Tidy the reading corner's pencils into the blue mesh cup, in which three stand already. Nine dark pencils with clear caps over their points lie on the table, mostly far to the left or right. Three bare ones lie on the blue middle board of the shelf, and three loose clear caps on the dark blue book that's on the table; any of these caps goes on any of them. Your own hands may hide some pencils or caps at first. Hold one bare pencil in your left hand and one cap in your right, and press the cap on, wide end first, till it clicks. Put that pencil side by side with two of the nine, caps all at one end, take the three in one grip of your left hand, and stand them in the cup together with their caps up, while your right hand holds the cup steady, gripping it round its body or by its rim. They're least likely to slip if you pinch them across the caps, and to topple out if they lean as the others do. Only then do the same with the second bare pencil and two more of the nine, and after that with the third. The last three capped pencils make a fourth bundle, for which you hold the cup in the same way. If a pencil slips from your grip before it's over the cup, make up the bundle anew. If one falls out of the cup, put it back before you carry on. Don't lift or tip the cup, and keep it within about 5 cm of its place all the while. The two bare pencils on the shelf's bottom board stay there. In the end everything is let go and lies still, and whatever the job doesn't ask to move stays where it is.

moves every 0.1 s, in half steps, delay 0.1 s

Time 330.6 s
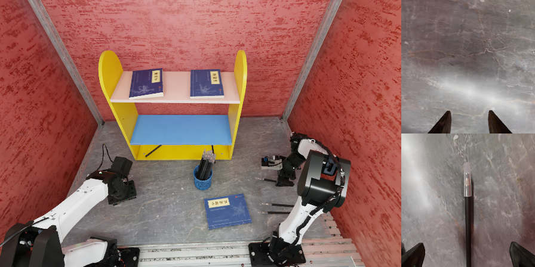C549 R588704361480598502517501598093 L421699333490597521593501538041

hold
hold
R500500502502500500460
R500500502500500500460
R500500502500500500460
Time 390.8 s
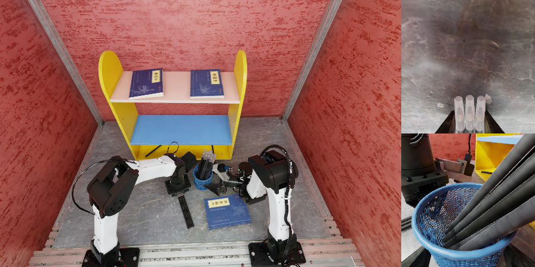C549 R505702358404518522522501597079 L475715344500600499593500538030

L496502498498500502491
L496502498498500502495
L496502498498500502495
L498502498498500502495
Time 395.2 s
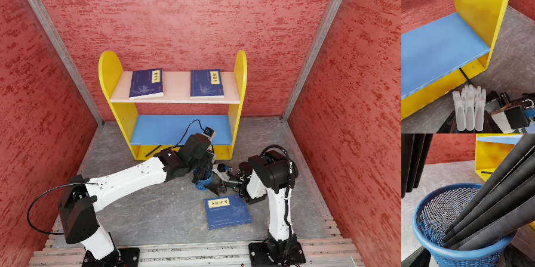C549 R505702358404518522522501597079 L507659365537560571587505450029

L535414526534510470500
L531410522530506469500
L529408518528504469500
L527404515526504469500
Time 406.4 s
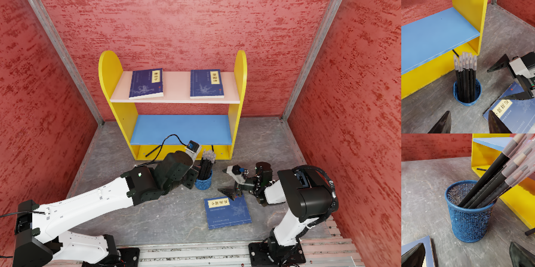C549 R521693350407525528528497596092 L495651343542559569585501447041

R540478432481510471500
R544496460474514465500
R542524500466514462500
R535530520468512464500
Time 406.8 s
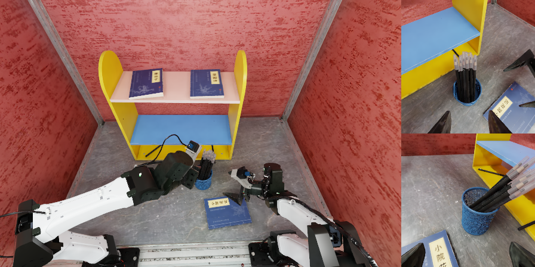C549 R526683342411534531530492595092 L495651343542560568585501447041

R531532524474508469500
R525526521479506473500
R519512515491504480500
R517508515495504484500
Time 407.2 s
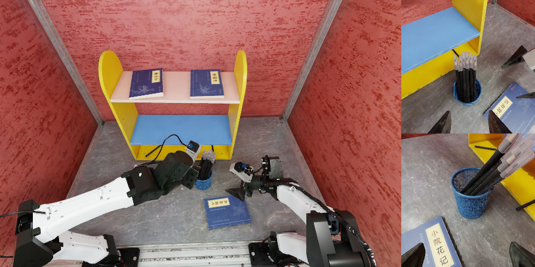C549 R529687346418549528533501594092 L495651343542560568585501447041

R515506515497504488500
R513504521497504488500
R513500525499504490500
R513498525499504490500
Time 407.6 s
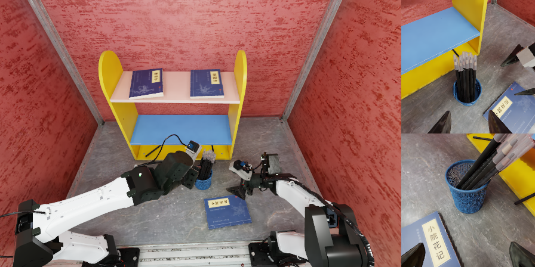C549 R530688348420554527534503594092 L495651343542560568585501447041

R513498523501504490500
R511496517500502492500
R509496511500502494500
R510496509
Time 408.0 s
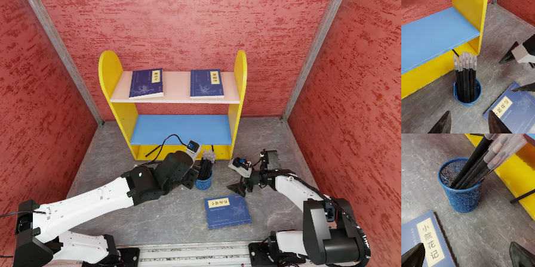C549 R531689351422557527534503594092 L495651343542560568585501447041

R508496506
R508496506
R508494508
R506496506
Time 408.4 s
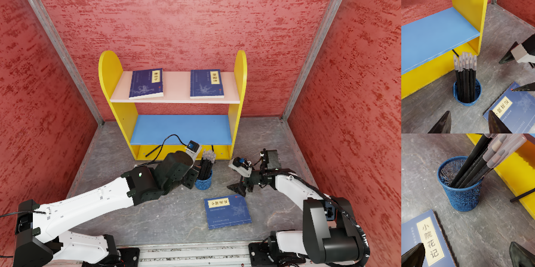C549 R531689351422557526534503594092 L495651343542560569585501447041

R504496504
hold
hold
hold
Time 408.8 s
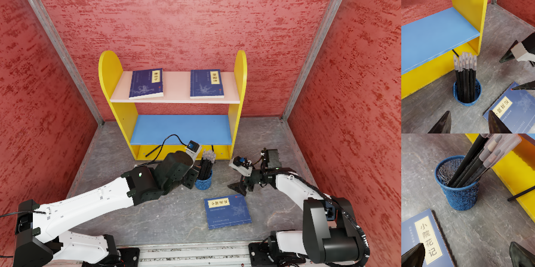C549 R532689351423558527535502594092 L495651343542559569585501447041

hold
hold
hold
hold
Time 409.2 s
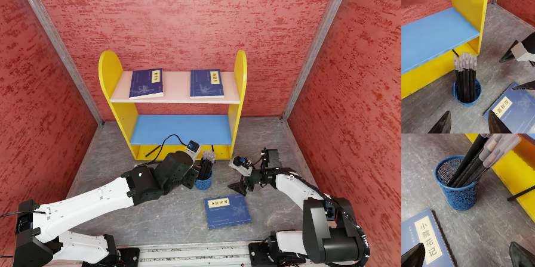C549 R532689351423558527535502594092 L495651343542559569585501447041

hold
hold
hold
hold
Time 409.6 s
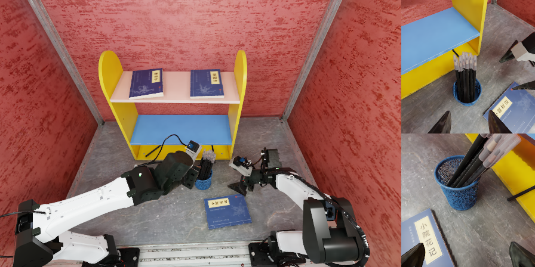C549 R532688351423558527535502594092 L495651343542559569585501447041

hold
hold
hold
hold
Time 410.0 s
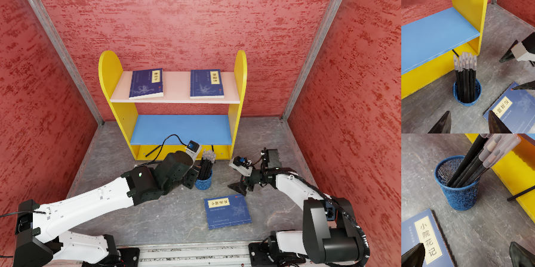C549 R532688351423558527535502594092 L495651343542559569585501447041

done
